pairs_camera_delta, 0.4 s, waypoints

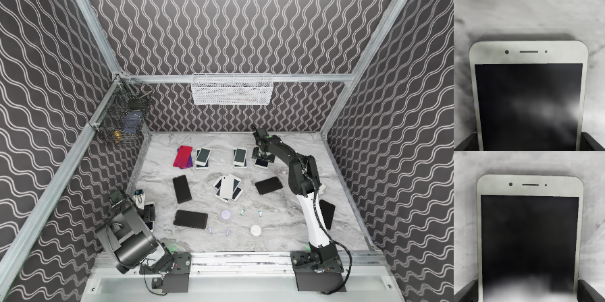R 210 44 1093, 11 33 94, 96 21 -19, 78. L -384 311 881, -4 41 91, 98 -16 11, 78. Camera 900, 0 -62 -78

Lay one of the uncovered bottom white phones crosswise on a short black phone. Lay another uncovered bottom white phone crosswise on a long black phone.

R: position x=-1 y=-27 z=-34 rotation rx=+2.8 ry=-1.5 rz=-0.7 grip=-41 | L: position x=-1 y=-24 z=-23 rotation rx=+1.7 ry=-1.1 rz=+1.4 grip=-40
